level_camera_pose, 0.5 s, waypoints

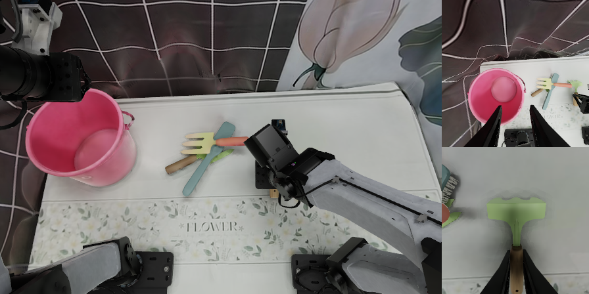R 104 672 225, 0 93 37, 100 1 -1, 20. L -260 390 288, 3 87 50, 100 -1 -3, 45. Camera 700, -3 92 40, 100 4 0
R526668306500593537600501499020 L435597322503587550600499497045

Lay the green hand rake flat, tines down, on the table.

R526668306500593537600501498045 L435598322503587550600499497045
